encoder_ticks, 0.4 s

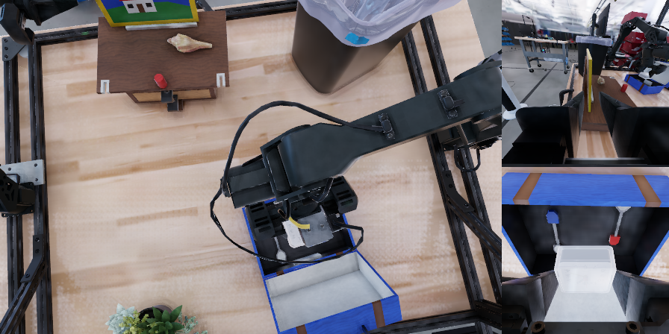R joints 8 116 89 -63 -30 -91, -140 -94 102, -50 -7 -86, 16 -99 -1, 59. L joints 83 108 71 -49 78 79, 319 250 193, -10 -98 -20, -99 8 10, 23. Camera -121 -3 697, 17 -3 -98, -15 -99 0
2139,3367,3062,1328,1701,1012,59,2992,3275,2861,1495,2939,2948,23

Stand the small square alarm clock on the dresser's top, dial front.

2118,3320,3007,1406,1709,1067,48,2987,3192,2810,1514,2896,2867,25
